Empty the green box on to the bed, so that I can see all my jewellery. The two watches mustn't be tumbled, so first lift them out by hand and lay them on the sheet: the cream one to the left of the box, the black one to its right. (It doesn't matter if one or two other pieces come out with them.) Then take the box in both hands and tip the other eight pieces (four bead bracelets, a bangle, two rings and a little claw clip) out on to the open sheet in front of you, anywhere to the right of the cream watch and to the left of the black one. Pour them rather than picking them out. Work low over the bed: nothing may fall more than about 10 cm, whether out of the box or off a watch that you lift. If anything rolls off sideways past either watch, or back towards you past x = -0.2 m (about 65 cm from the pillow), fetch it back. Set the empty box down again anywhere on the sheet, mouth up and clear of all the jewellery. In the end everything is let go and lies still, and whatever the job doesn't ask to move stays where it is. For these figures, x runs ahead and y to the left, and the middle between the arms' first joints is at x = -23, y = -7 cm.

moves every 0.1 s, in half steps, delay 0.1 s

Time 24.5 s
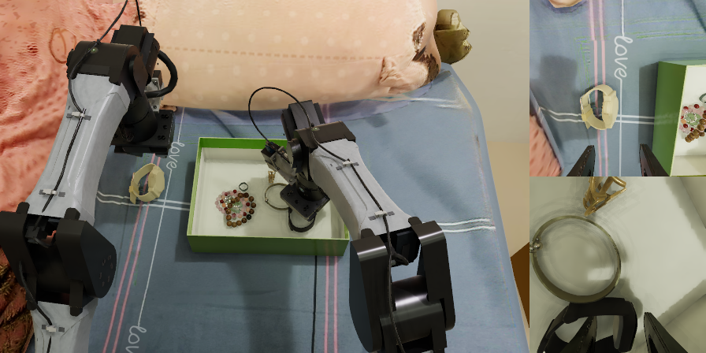C558 R519693354503598519569485571042 L451672368502599512600499496040

R510508495496500496492 L504474498504494496500
R512508497498500496492 L504474498504494496500
R512506497498500496492 L506476501506494495500
R512506497498500496492 L504482498504494496500
R512506499499502494492 L504482496502494496500
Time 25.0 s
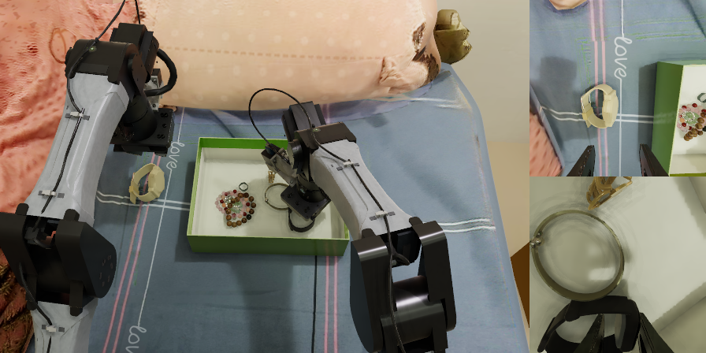C558 R519693354502598518568485572028 L451672368502599513600499496040

R512506499499502494492 L504478496502494496500
R510504501500502496492 L504478496504494496500
R506504501500502496492 L504480502506494495500
R504504500500500498492 L504484498504494496500
R504504500500500498493 L504478494504494496500
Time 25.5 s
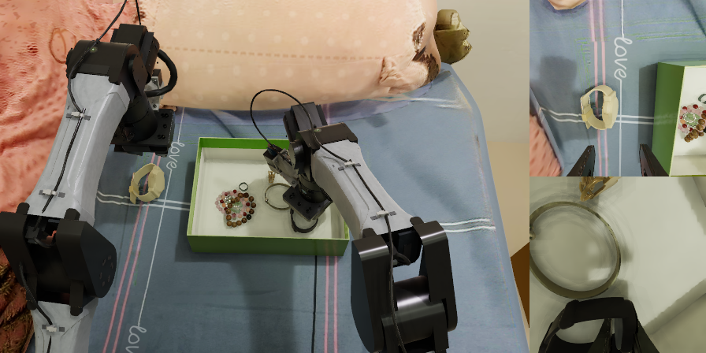C558 R521694354504598518568484571014 L451672368502599513600499496040

R502504500498500498494 L504476496504494496500
R502502500498500498495 L504472496504494496500
R502502502500502498495 L504470496506494495500
R502502502500502498495 L504470498506494495500
R502502502500502498495 L504472498506494495500
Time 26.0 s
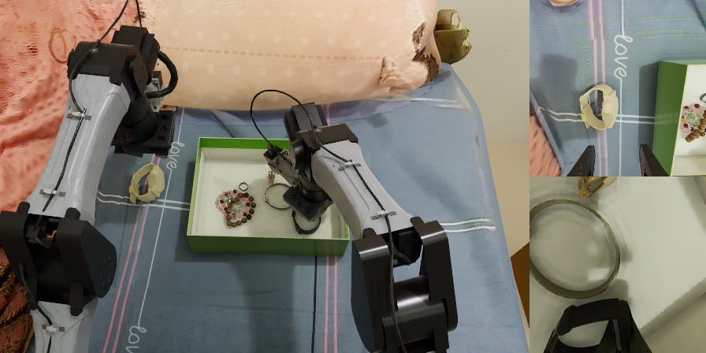C558 R521694354504598518568484571009 L451673368502599512600499496040

R500502500500502498506 L504468496504494496500
L504468496504494496500
L504470500506494495500
L504480500506494495500
L504482498504494496500
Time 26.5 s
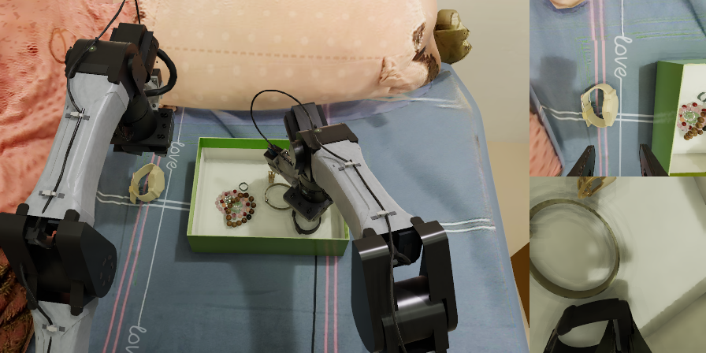C558 R521694354504598518568484571009 L451672368502599513600499496040

L504478494502494496500
L504470496504494496500
L504470498506494495500
L504476500506494495500
L504478498504494496500
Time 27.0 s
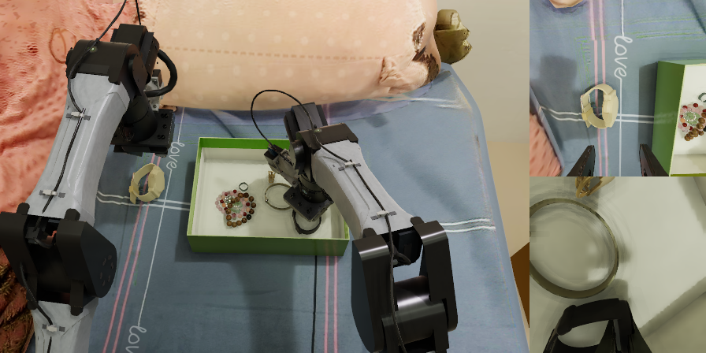C558 R521694354505598518569484571009 L451672368502599513600499496040

L504476496504494496500
L504474496504494496500
R496502502 L504474496504494496500
L504474498504494494500
R498476500 L504474498506494495500
R500450500 L504474498506494495500
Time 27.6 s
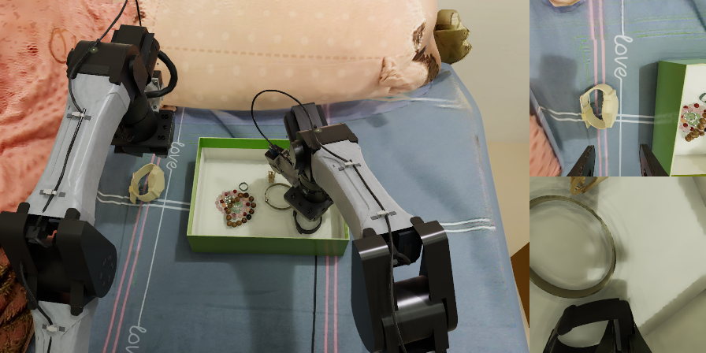C558 R522694354506598518569483571009 L451672367502599512600499496040

R498420504 L504474496504494496500
R490394519508500505500 L504468496504494496500
R486392527513500507500 L504468498506494495500
R486392527515500509500 L506474502508494495500
R487396517513500509500 L504480498504494496500
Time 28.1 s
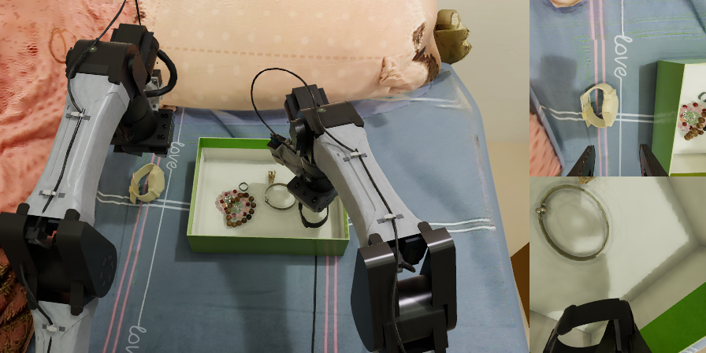C558 R523680352509599514568483571009 L451672368502599513600499496040

R487404517515498509500 L504474494504494496500
R502426518515498511500 L504470496504494496500
R519444514511498509500 L504470498506494495500
R535454511509504509500 L504470500506494495500
R539456513511508509500 L504474498506494495500
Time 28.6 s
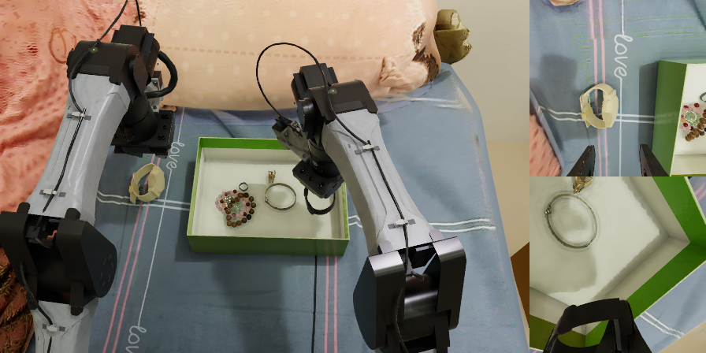C558 R527673353510598516570482569009 L451672368502599512600499496040

R547458514511520509500 L504474498504494496500
R557460513513530509500 L504474496504494496500
R567462512515540509500 L504470498506494495500
R573464512515546509500 L504476500506494495500
R573466510513550507500 L523478492502494494500
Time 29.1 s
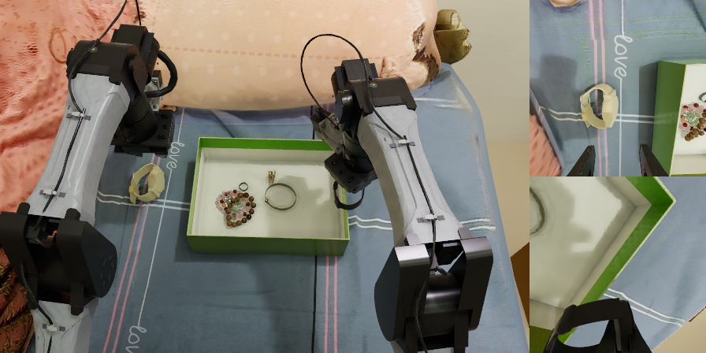C558 R542673356513598515583481553009 L451672368502599513600499496040

R571466510513550507500 L542478483501494494500
R567468514515550507500 L568478478497494492500
R565476517515548507500 L585480473495494490500
R543480514511536507500 L570482484499492488500
R535500515509532507500 L557490487497490490500
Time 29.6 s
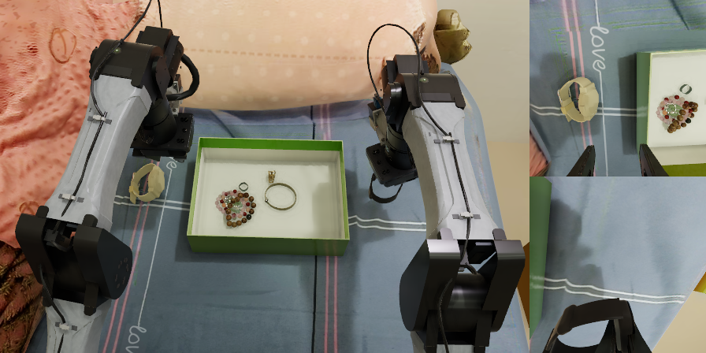C558 R559673357518598513595480524009 L463671364504600509600497494040

R533516515509530507500 L551490484495490490500
R523540516507522507500 L535490491497490492500
R511552509503514506500 L523486494499492494500
R496560500497506508500 L512482499501492494500
R488544501497502508500 L504482500500492496500
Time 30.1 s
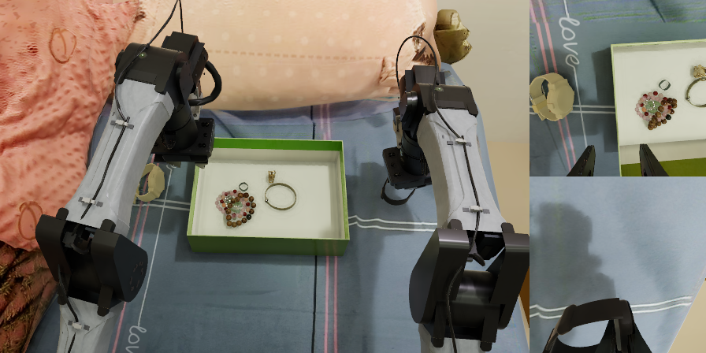C558 R564683358519598510597480511009 L469672362506600507600495495040

R488530505501500508500 L504482500500492496500
R489522509503500508500 L504484498500492496500
R487518507503500508500 L504484498500492496500
R488514505503500508500 L504484498500492496500
R488512505503500508500 L504484498500492496500
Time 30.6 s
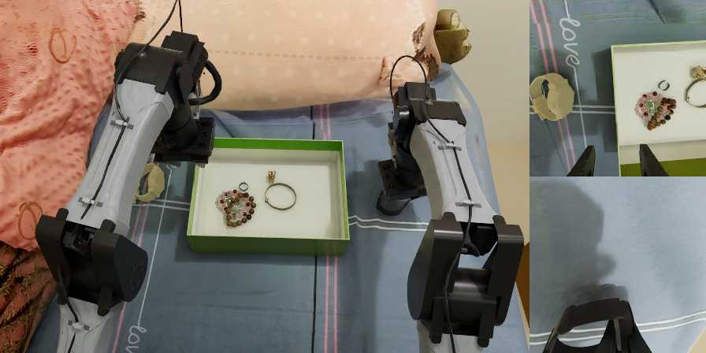C558 R564691358519598508597480511009 L469672362506600507600494495040

R489508507505500508500 L504484498500492496500
R487508509505500506500 L504484500500494496500
R487508507505500508500 L504486500
R489508507505500508500 L502488500
R487502507505500508500 L502488500
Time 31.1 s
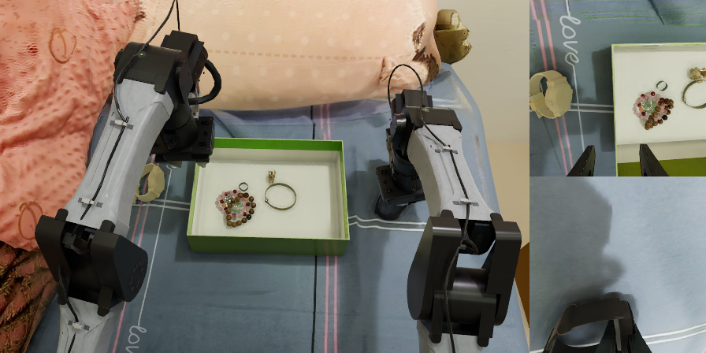C558 R564694358519598508597480511009 L469672362507600507600493499040

R487502507503500508500 L500488502
R487500507503500508500 L500488502
R487500507505500508500 L500490502
R487500507505500508500 L500490500
R487500507503500508500 L498490502
R487500507503500508500 L498490500
R487500507503500508500 L498490502
R487500507503500508500 L498492500
R487500507503500508500 L500490500
R487500507505500508500 L498490502
R487500507503500508500 L498492502
R487500507503500508500 L500490500
R487500507503500506500 L498490500
R487500507503500506524 L500492498
R487500507503500506524 L500490500
R484502505503498510514 L500490500
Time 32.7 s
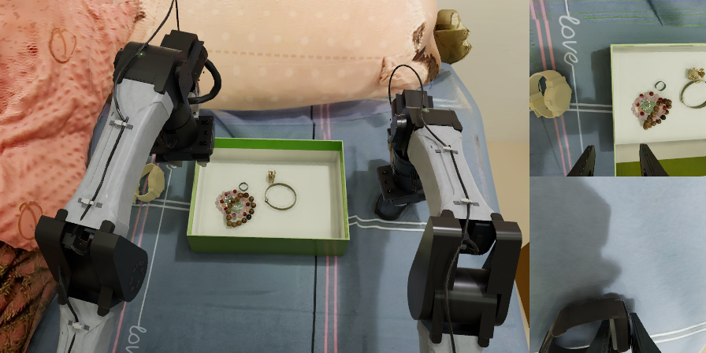C558 R567694358522597509597477510032 L469671362508599507600493499040

R478504504503498512500 L500492500
R478504504503498512500 L500492500
R476504504503498512500 L500490500
R478504504503498512500 L500492500
R478504504503498512500 L500490500
R474482504503498512500 L500490500
R468458503503498512500 L500490500
R462416503503498512500 L500492500
R459374515509498509500 L500490500
R445350530525500510500 L500492500
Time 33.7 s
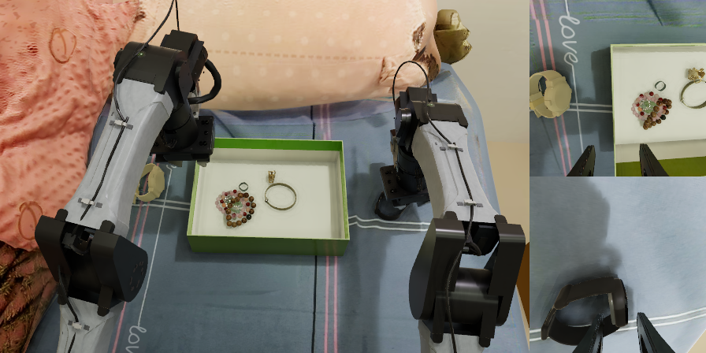C558 R565686355518598503598482510032 L469671362508599507600493499040

R433350531537500515500 L500492500
R412364519538504521500 L500492498
R399352514542506526500 L500492500
R419370509536504521505 L500492500
R419414503520504520505 L500492500
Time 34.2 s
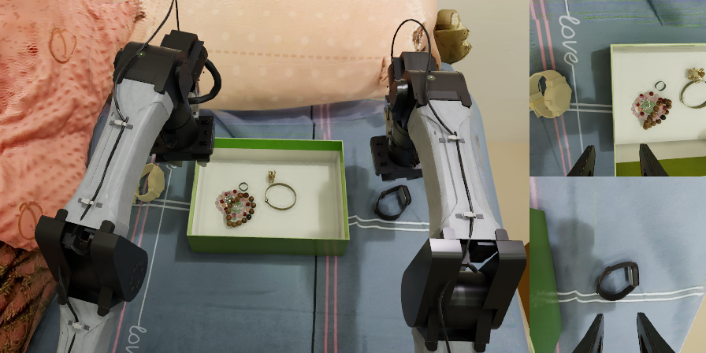C558 R552667359511598519599488504034 L469671362508599507600493499040

R426456500506504521500 L500492500
R424476502500504520500 L500492498
R425488508500504518500 L500492500
R439490507501502516500 L500492500
R447486508503502514500 L500492500
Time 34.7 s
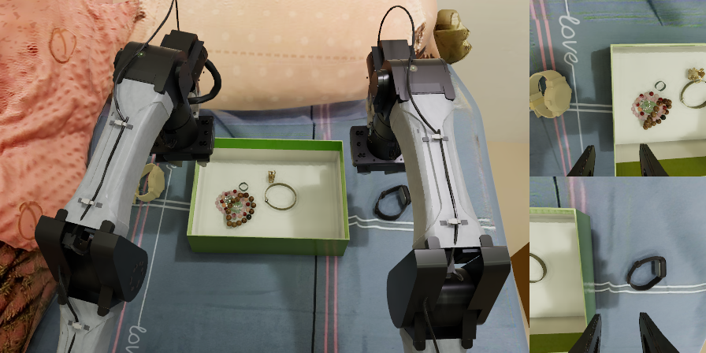C558 R543666358504599515600496501036 L469671362508599507600493499040

R455480506505500512500 L500492500
R457480506505500510500 L500492500
R457482504503498510500 L498492500
R459484505505498510500 L498492500
R459484505505498510500 L500492498
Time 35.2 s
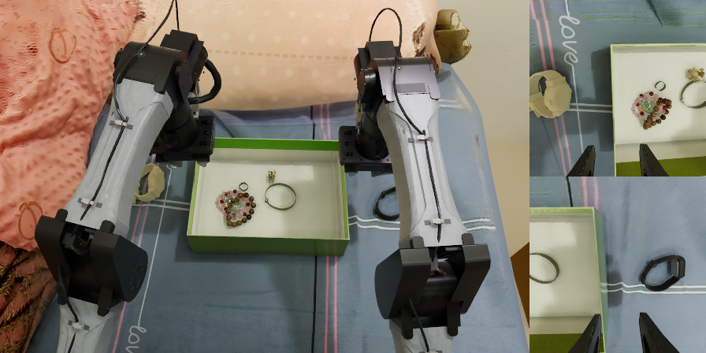C558 R539668359500599513600500499036 L469671362508599507600493499040

R460482503503498510500 L500492500
R464482503503498508500 L500494500
R470480501503498506500 L500494500
R476476502505498506500 L498496500
R478472502505496506500 L500496500
